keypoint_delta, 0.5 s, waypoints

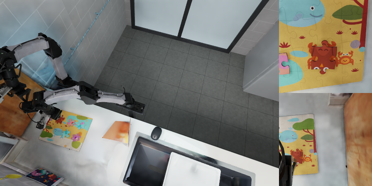R -669 823 365, -15 88 -44, -94 2 35, 92. L -552 1019 324, -13 99 -3, -93 -12 35, 61. Camera 1323, 0 90 43, 100 0 0

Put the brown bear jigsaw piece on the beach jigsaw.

R500500500 L498505499499500502508500499
